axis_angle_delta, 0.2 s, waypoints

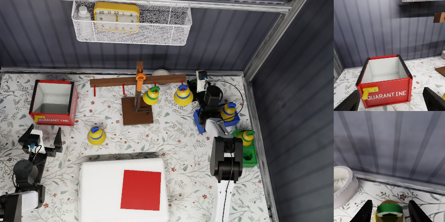R 673 -301 72, 93 19 -32, 20 -98 1, 54. L 415 289 159, 99 -13 0, -13 -99 -7, 92. Camera 2 -2 1205, 42 -13 -90, -6 -99 12

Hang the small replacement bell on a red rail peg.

right position: 0.0 0.0 -0.4; rotation: 0.04 1.00 -0.02 0.9; gripper: 5.3
left position: 0.0 -0.1 0.0; rotation: 0.41 -0.34 -0.85 0.2; gripper: 9.2
